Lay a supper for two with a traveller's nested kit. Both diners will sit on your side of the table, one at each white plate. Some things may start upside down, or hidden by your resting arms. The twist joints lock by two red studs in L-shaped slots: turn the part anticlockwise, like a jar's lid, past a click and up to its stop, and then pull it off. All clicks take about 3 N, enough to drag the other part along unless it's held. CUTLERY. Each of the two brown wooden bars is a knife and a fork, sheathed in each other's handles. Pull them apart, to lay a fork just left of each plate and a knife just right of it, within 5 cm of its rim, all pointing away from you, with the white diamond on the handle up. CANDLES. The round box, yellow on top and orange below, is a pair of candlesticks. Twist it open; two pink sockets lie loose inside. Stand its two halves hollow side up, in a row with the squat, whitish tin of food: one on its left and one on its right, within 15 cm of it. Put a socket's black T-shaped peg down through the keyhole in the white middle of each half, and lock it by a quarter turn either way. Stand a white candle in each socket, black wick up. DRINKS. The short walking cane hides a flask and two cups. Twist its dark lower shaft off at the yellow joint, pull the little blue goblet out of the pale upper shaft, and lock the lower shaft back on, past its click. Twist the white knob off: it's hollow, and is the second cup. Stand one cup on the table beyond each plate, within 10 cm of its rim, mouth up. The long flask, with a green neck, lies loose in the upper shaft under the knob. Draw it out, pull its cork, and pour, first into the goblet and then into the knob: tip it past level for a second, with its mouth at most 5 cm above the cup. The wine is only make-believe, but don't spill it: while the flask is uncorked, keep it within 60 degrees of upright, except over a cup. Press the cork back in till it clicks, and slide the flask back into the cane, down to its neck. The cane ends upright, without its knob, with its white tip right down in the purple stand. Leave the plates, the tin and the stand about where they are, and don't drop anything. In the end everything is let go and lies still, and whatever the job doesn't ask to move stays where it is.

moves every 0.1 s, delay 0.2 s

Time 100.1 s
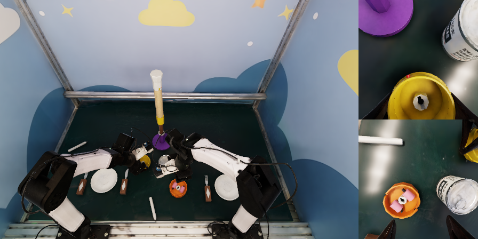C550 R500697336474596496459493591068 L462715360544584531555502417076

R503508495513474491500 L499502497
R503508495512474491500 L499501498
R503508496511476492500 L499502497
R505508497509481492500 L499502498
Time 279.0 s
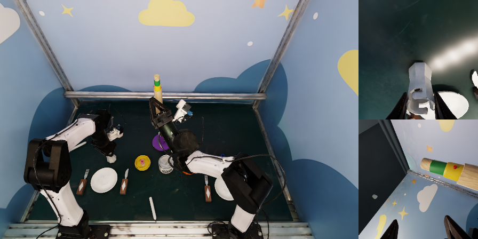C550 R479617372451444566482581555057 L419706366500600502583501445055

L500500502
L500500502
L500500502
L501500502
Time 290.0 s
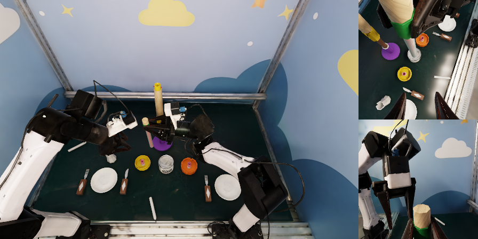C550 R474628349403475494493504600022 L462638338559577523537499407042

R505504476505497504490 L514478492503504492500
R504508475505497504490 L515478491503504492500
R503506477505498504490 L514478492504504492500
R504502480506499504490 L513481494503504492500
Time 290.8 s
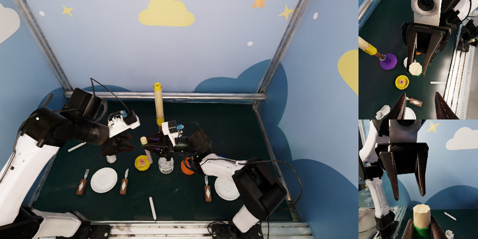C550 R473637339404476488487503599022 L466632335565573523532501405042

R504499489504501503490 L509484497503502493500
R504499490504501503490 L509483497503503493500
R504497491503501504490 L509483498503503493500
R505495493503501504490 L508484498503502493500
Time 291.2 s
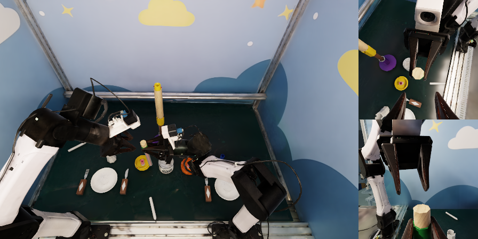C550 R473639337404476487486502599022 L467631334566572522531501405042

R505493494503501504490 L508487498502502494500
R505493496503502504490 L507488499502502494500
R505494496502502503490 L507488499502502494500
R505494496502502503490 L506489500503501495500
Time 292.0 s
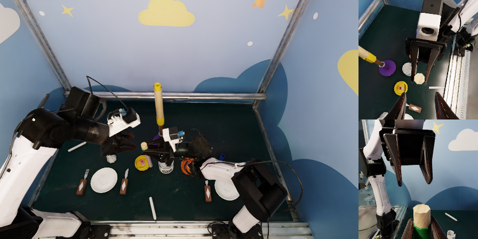C550 R473639336404474488487499599022 L469628334570568522529501404042

hold
L500502501
L500502501
L500502501
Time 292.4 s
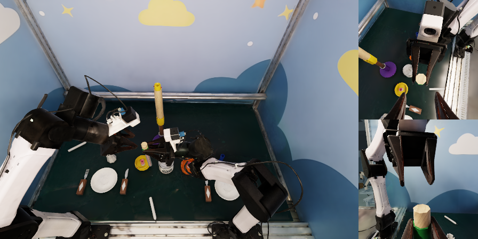C550 R474638335405473487487498599022 L469627334570567523529502404042

L499502501
L499502501
L499502501
L499502501
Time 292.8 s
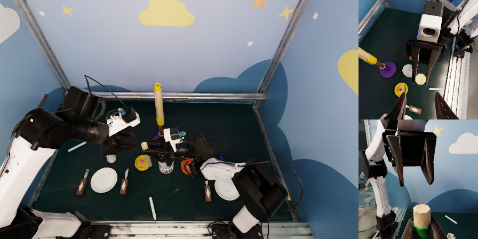C550 R474638335405473487487498599022 L469627334571567523529502404042

L499502501
L506507504
L511511506
L515515508501499500500
L511513508
L509510507
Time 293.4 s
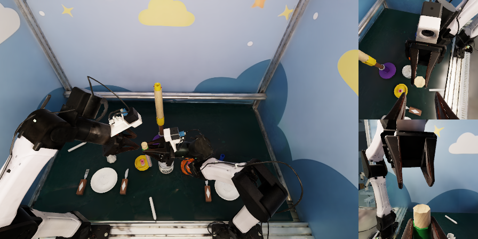C550 R474638335405473487487498599022 L472629334571567522528502404042

L507506506501498500500
L507507504
L506508504
L506510504
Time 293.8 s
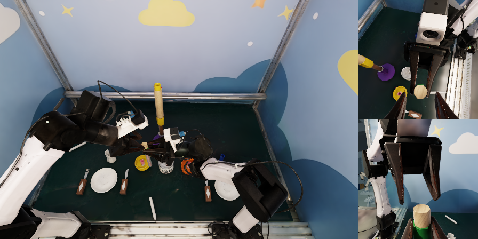C550 R474638335405473487487498599022 L475631335571567522528502404042

L506511504
L506510503499499501500
L504507503
L502505503
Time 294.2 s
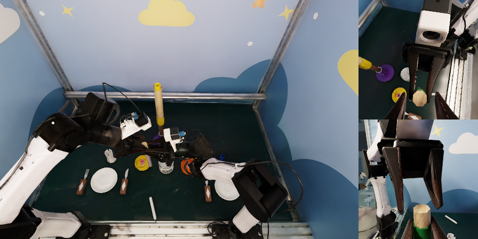C550 R474638335405473487487498599022 L476633335570568522528502404042

L501505503
L500506503
L500506503
L500506503
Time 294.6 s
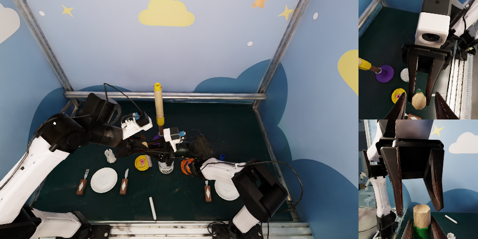C550 R474638335405473487487499599022 L477633335571567522529502404042

L500505502
L500503502
L500502501
hold
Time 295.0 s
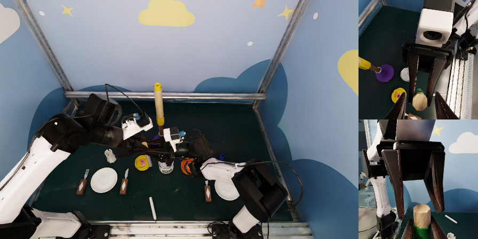C550 R474638335405473487487499599022 L477634336570568522529502404042

hold
L501501500500500500492
L501501500500500500492
L501501500500500500484
L500500500500500500484
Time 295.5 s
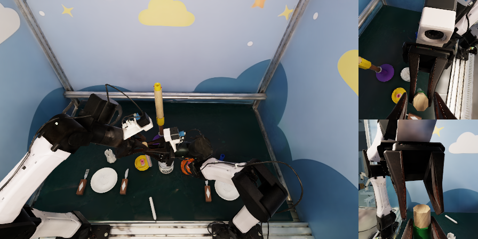C550 R474638335405473487487499599022 L477635336570568523529502404037

L500500500500500500484
L500500500500500500486
L500500500500500500488
L500500500500500500488
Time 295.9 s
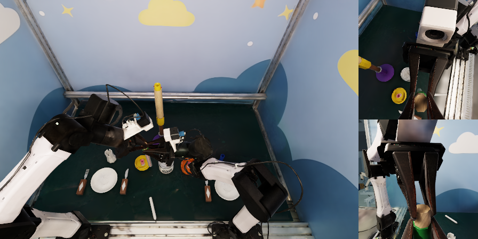C550 R474638335405473487487499599022 L477635336570568523530502404018

L500500500500500500492
L500500500500500500492
L500500500500500500492
hold
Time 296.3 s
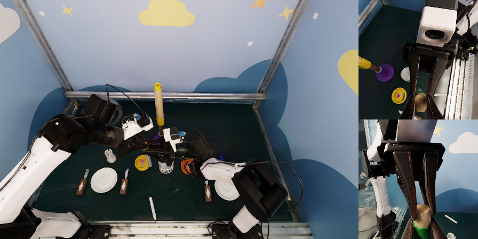C550 R474638335405473487487499599022 L477635336570568523530502404018

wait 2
L501496500501501500490
L502493500502501500490
L504486500505501500490
L505478500507502500490
L505475495506503501490
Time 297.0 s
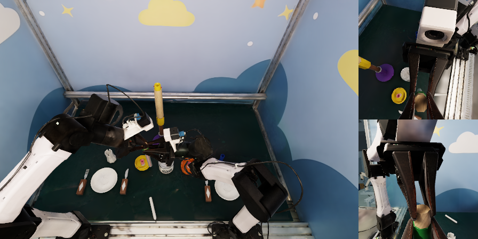C550 R474638335405473487487499599022 L477635336569569523529502404018

L504475491505505501490
R499503500 L500469490501504499490
R498504501 L496465491497503498490
R498504501 L494466496496501497490
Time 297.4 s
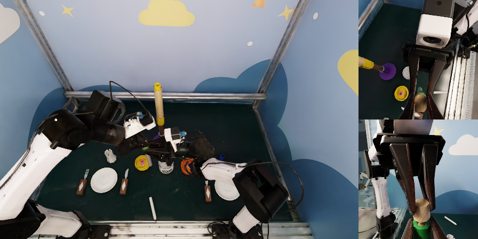C550 R474637335405472487487498599022 L478629335567570524529506404018

R498503501 L492473500495499497490
R499503501 L491488499495499499490
R499502500 L494495496495500500490
R499502500 L495500492495501500490
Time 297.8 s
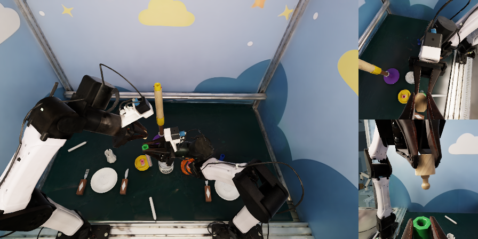C550 R474637335405472487487498599022 L478618338570567526530506405018

R499502500 L497499493497501500490
R499502500 L497498494
L497497495
L497497495
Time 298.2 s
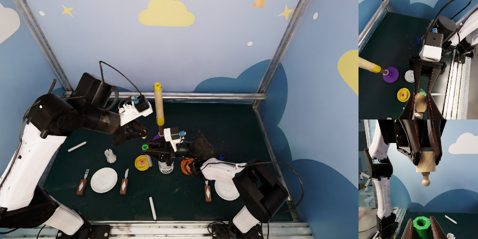C550 R474638335405473487487499599022 L478619337569568524530504405018

L498497497
L499499498
hold
hold
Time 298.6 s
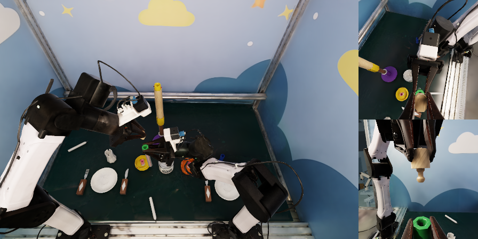C550 R474638335405473487487499599022 L477619336569568522529502404018

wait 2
R510505501502504498490
R520510501503507496490
R531516502504511493490
R540513503506513493490
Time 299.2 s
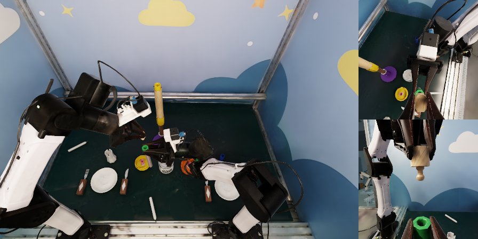C550 R475641335404476489488500599022 L477619336569568522529502404018

R542514504507514492490
R528511503505510494490
R527516504504509492490
R529520505504509491490
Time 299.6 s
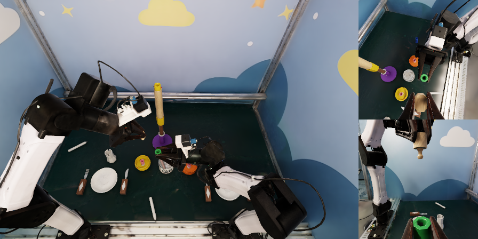C550 R487646335402482501501496600022 L477619336569568522529502404018

R538525506504511490490
R528517503504508493490
R527518503504507492490
R530520504504508492490
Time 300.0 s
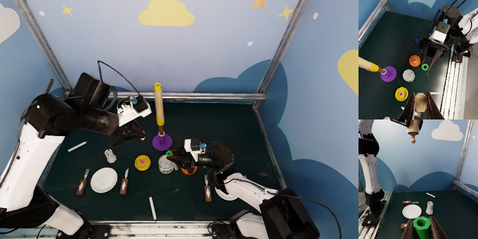C550 R496652337401490511512493599022 L477619336569568522529502404018

R538523506505510491490
R539522506506511491490
R539522508507510491490
R538522508507510492490
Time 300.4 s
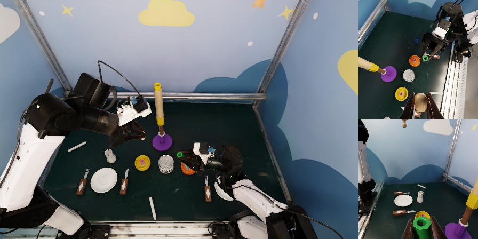C550 R505657340402496521521489597022 L477619336569568522529502404018

R538523508508510492490
R538522507508511491490
R533517506509509492490
R533515507510510492490
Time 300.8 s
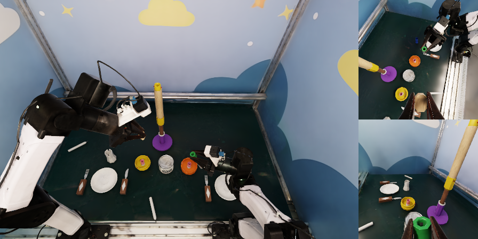C550 R518663344406502535534481592022 L477619336570568522529502404018

R534517508510510491490
R527514506508508493490
R528513508510509492490
R530515510511510491490
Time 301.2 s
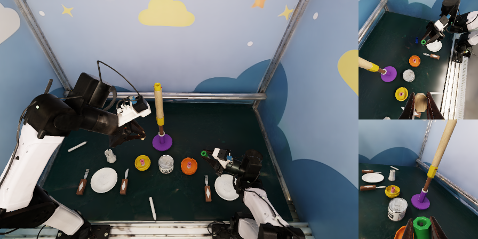C550 R532668349414506550546468583022 L477619336570568522529502404018

R527513509509509492490
R528512511510509491490
R529511513512510489490
R526510512511509491490
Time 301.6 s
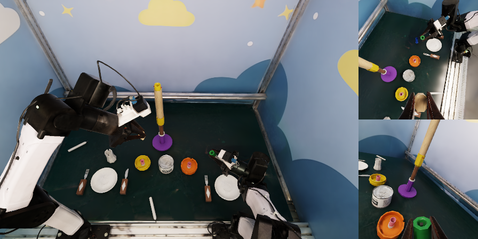C550 R540673352420509560552459575022 L477618336570568522529502404018

R526513513510510490490
R527516516510512490490
R529517519509513490490
R527516520509513490490
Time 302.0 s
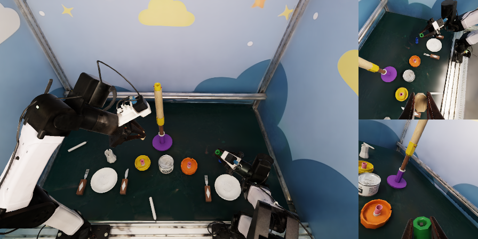C550 R548679356428511568556451567022 L477618336570568523529502404018

R524510520510512490490
R521506518511511491490
R519504516510510492490
R517500513509509493490
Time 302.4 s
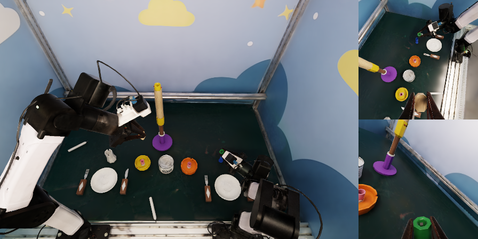C550 R554686361436514575559447561022 L477618336570568523529502404018

R515498511509507493490
R512498509507506495490
R511500508505505496490
R510500507505505496490
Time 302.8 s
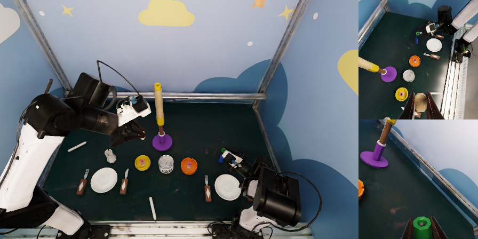C550 R557690365442514580560441554022 L477618336570568523529502404018

R509500507504504496490
R508500506504504497490
R507497505504503497490
R505495504504502498490
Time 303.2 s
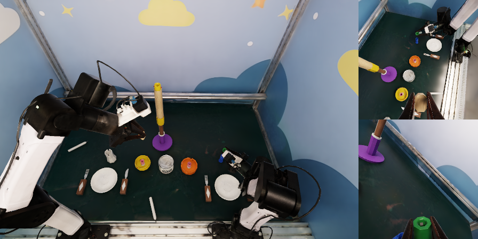C550 R559692367445515582561440552022 L477618336570568523529502404018

R504493503504501498490
R504494502504501498490
R503495502503501498490
R503495502503500499490
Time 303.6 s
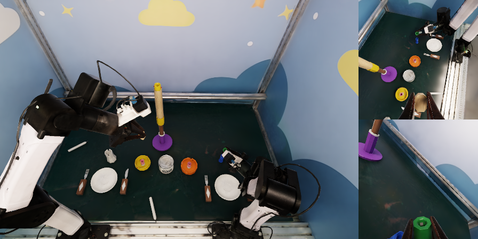C550 R559692367446515583561439551022 L477618336570568523529502404018

R503496502
R503496502
R502497501
R501497501
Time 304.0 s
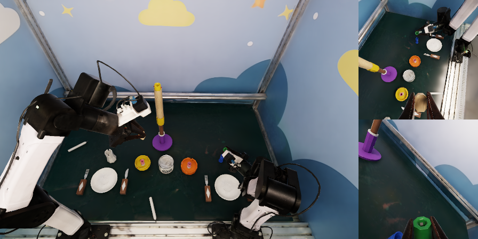C550 R560692367447514584561438549022 L477618336570568523529502404018

R500497501
R499498500
hold
hold
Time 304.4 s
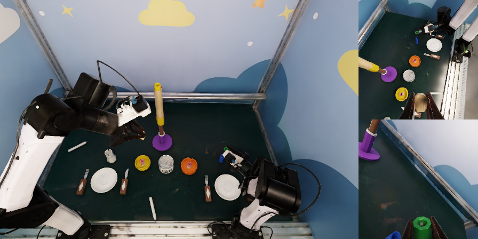C550 R560691368447514584561437548022 L477618336570568523529502404018

hold
hold
hold
R500504500502500497490
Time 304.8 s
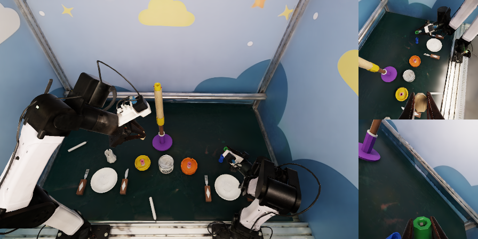C550 R560691368446513583560437549022 L477618336570568523529502404018

R501508500504500494490
R501511500505500492490
R501511500505500491490
R500509499506499491490
R501509499506500491490
